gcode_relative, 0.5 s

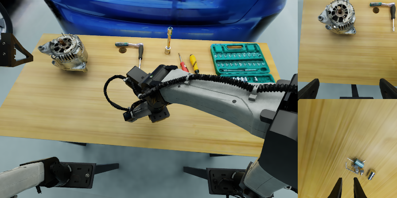R 230 -11 52, 2 2 -100, 92 39 2, 19. L 279 357 316, 46 0 -89, -1 -100 -1, 94. Camera 57 -3 575, 41 3 -91, 4 -100 -2

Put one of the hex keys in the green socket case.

T1 G91 G1 X0.1 Y0.0 Z0.8 A0.3 B-0.3 C0.1 S18.4
